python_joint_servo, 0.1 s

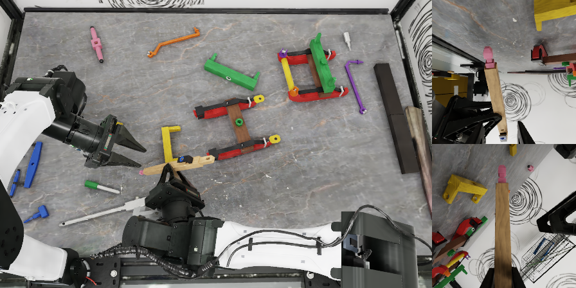R joints 82 103 66 -16 59 -77, 201 85 157, 89 19 -42, 21 65 73, 16. L joints -3 96 66 -77 55 -72, 232 154 160, -21 -81 -55, 97 -24 -2, 31. Camera -7 5 853, 36 -2 -93, -1 -100 2
right.servo_j([1.424, 1.805, 1.159, -0.282, 1.027, -1.352])
right.gripper.move(0.016)
left.servo_j([-0.058, 1.673, 1.159, -1.346, 0.951, -1.248])
left.gripper.move(0.031)

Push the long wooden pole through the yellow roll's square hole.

right.gripper.move(0.000)
left.servo_j([-0.058, 1.672, 1.147, -1.360, 0.980, -1.299])
left.gripper.move(0.032)
